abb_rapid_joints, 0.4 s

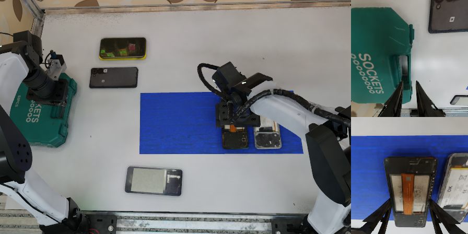R joints 32 110 71 -47 3 31, 307 -123 27, 9 0 -100, 1 -100 0, 73. L joints 13 110 84 -65 0 16, 346 393 83, 0 0 -100, -4 -100 0, 27. Camera -1 -5 847, 36 7 -93, 2 -100 -6
T_ROB_R: MoveAbsJ [32.0,110.2,71.3,-46.8,2.9,31.4], vmax, fine, tool0;
T_ROB_R: g_MoveTo 73.3;
T_ROB_L: MoveAbsJ [13.4,109.9,84.3,-64.5,-0.2,16.3], vmax, fine, tool0;
T_ROB_L: g_MoveTo 27.0;

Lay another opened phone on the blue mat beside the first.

T_ROB_R: MoveAbsJ [32.1,111.1,70.3,-44.8,2.9,31.5], vmax, fine, tool0;
T_ROB_R: g_MoveTo 63.1;
T_ROB_L: g_MoveTo 25.6;
